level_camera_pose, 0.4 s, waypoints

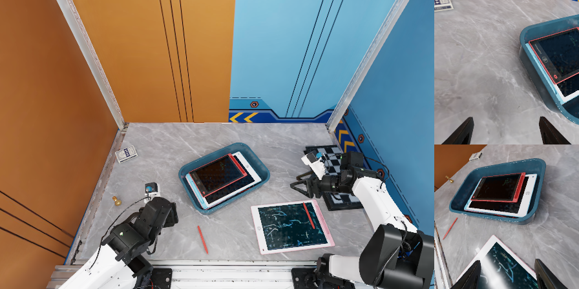R 294 703 411, -73 56 38, 63 35 70, 61. L -186 743 330, 3 68 73, 98 -15 10, 74. Camera 875, 0 77 64, 100 0 0
R573676353427556538563535570061 L453686332503568573598485510074

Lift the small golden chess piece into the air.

R567672359418547533549527583054 L441686334507568573599487502069
